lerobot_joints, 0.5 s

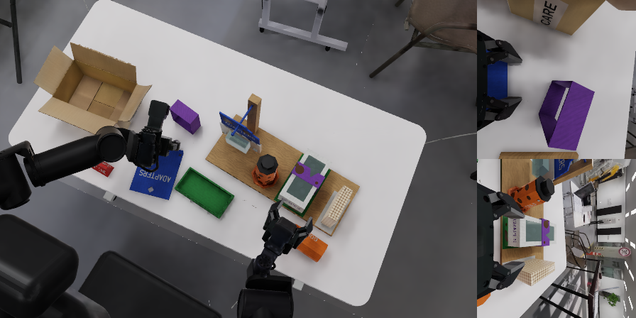R joints 7 -51 25 -105 -53 3 -30, 477 -330 121, 90 -5 -43, -5 -100 1, 81. L joints -33 20 -50 -74 88 31 64, 501 120 11, 41 11 -90, 25 -97 0, 65. Camera 188 -314 1340, 27 15 -95, 49 -87 0
{"right_j1.pos": 7.2, "right_j2.pos": -50.5, "right_j3.pos": 24.6, "right_j4.pos": -104.9, "right_j5.pos": -53.3, "right_j6.pos": 2.9, "right_j7.pos": -30.5, "right_grip.pos": 76, "left_j1.pos": -33.1, "left_j2.pos": 20.0, "left_j3.pos": -49.6, "left_j4.pos": -73.5, "left_j5.pos": 88.0, "left_j6.pos": 30.5, "left_j7.pos": 63.5, "left_grip.pos": 61}

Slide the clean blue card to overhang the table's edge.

{"right_j1.pos": 5.7, "right_j2.pos": -40.4, "right_j3.pos": 29.0, "right_j4.pos": -104.3, "right_j5.pos": -42.4, "right_j6.pos": 1.1, "right_j7.pos": -34.4, "right_grip.pos": 76, "left_j1.pos": -28.5, "left_j2.pos": 22.2, "left_j3.pos": -49.4, "left_j4.pos": -80.8, "left_j5.pos": 88.5, "left_j6.pos": 28.9, "left_j7.pos": 66.9, "left_grip.pos": 61}
